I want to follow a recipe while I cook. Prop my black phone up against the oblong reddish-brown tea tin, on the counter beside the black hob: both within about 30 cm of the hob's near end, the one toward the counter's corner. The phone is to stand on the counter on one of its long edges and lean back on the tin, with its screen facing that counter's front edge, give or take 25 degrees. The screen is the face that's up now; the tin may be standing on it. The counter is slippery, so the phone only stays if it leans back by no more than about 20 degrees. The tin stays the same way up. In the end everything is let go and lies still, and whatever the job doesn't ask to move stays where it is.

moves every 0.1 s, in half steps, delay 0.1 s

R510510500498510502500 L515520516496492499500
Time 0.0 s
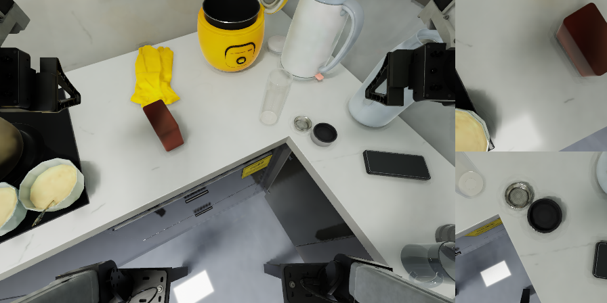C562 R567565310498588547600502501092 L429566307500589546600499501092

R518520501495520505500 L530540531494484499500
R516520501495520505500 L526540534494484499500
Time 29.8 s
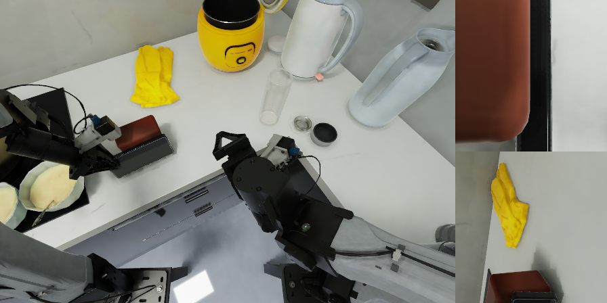C562 R499605306462541583535589472092 L429627305559580508546475415013

L510516488495496497490
L510516488495496497490
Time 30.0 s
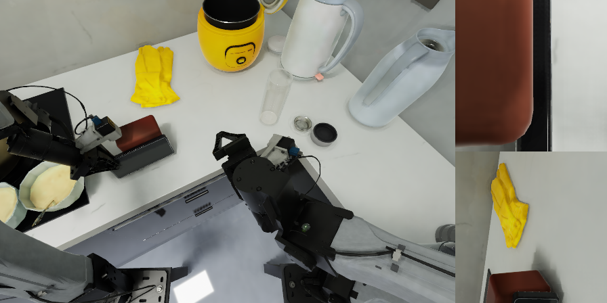C562 R499605306462541583535589472092 L429628306559580508546475415013

L500500500500500500490
L500500500500500500490
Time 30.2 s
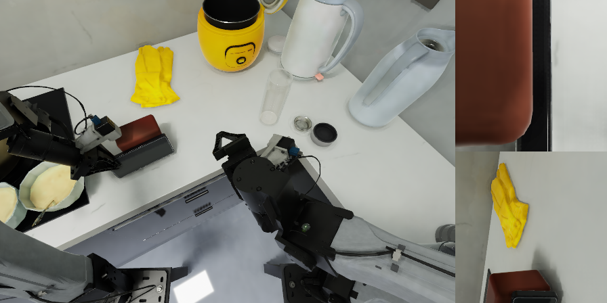C562 R499605306462541583535589472092 L429628306560580509547475415013

hold
hold
L500500500500500500530
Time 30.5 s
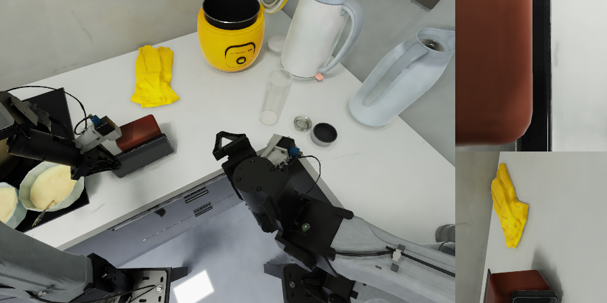C562 R499605306462541583535589472092 L429628306560579509547475415013

L500500500500500500530
L498500500500500500522
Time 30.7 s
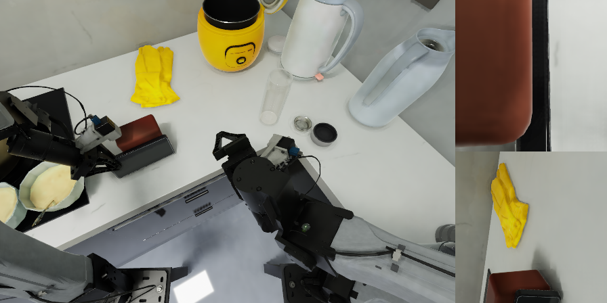C562 R499605306462541583535589472092 L429628306560579509547475415030

hold
hold
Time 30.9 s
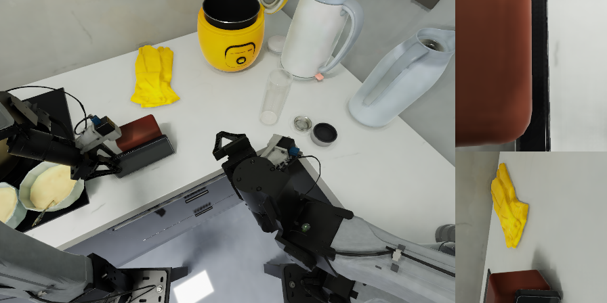C562 R499605306462541583535589472092 L429628306560579509546475415042

hold
L486482499
L471462495
L456440494
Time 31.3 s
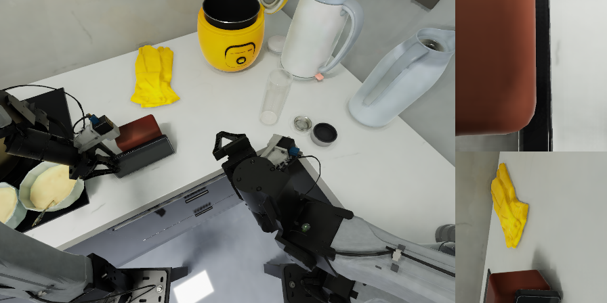C562 R499605306462541583535589472092 L428626306560579510547475415042

L450432495
L451424499503504506500
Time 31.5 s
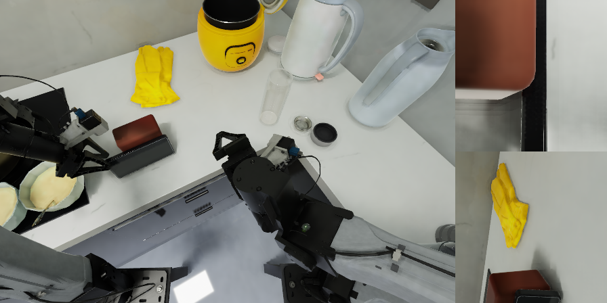C562 R499605306462541583535589472092 L424620306561578510548474416042

L455422500501506506500
L471452499499506506500
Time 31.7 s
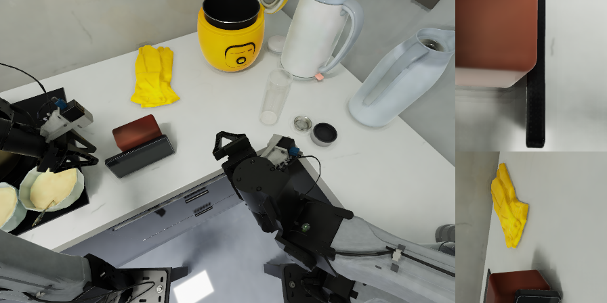C562 R499605306462541583535589472092 L420612306561578511548475416042

L483484497499506504500
L496504491494504501500
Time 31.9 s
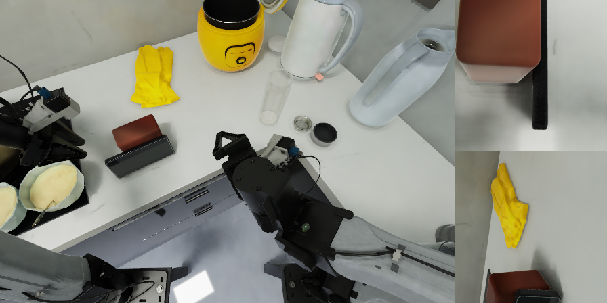C562 R499605306462541583535589472092 L418608307560579513548477415042

L498508488494502501500
L498504490
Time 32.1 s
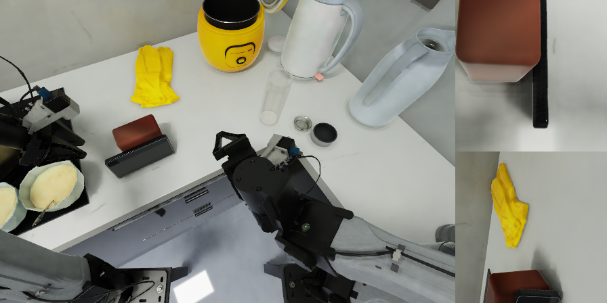C562 R499605306462541583535589472092 L417608307560579512547477415042

L498504490
L501504492
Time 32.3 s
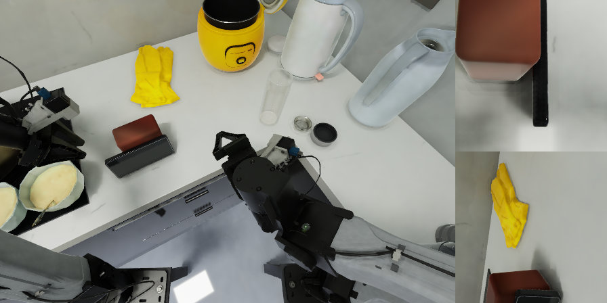C562 R499605306462541583535589472092 L417608307560579512547477415042

L501502494
L501502496
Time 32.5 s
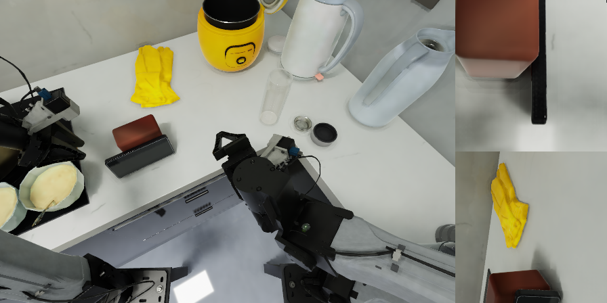C562 R499605306462541583535589472092 L417608306560580511547476415042

hold
hold
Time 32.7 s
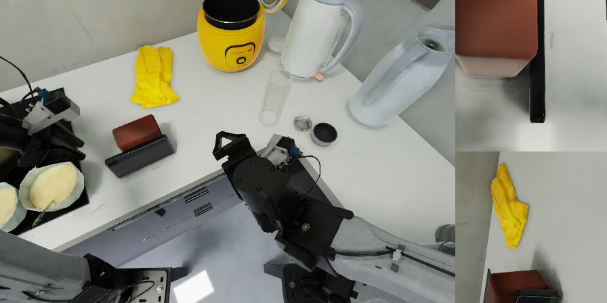C562 R499605306462541583535589472092 L417608306559580510547476415042

hold
hold
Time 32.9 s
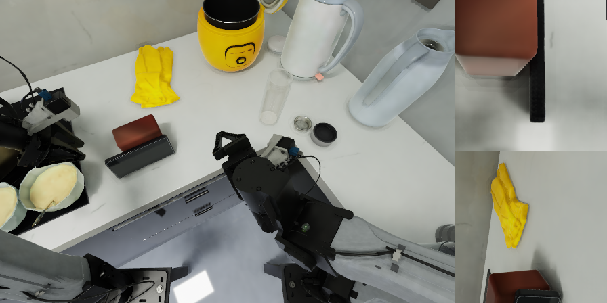C562 R499605306462541583535589472092 L417608306559580510547476415042

hold
hold
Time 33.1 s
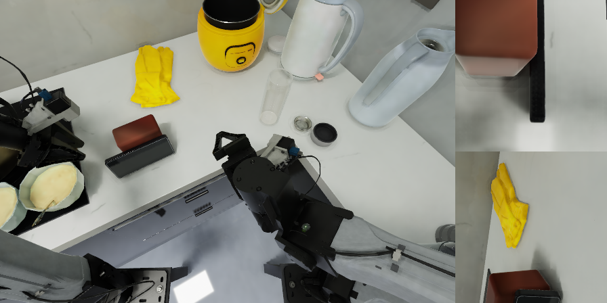C562 R499605306462541583535589472092 L417608306559580510547476415042

hold
hold
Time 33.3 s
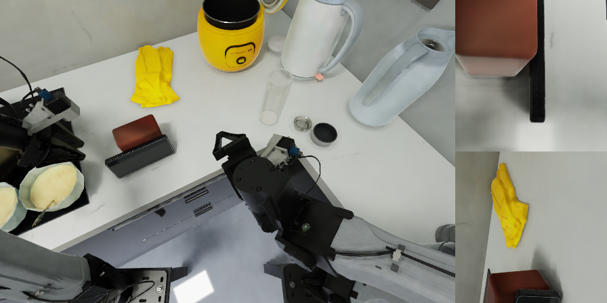C562 R499605306462541583535589472092 L417608306559580510547476415042

hold
hold
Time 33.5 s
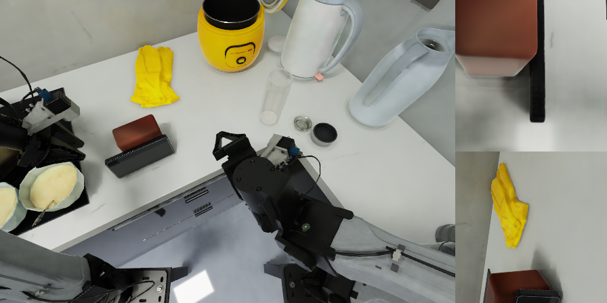C562 R499605306462541583535589472092 L417608306559580510547476415042

hold
hold
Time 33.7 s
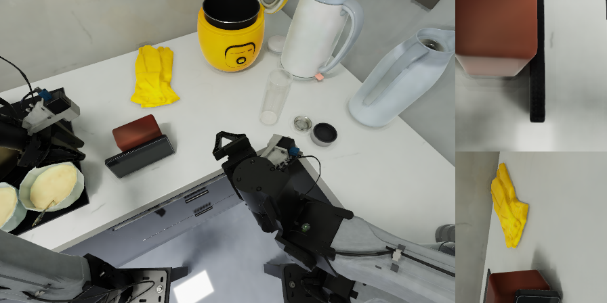C562 R499605306462541583535589472092 L417608306559580510547476415042

hold
hold
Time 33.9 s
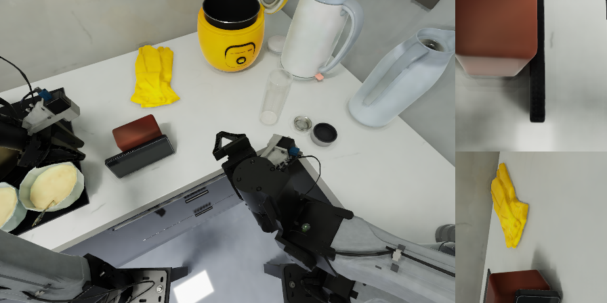C562 R499605306462541583535589472092 L417608306559580510547476415042

done
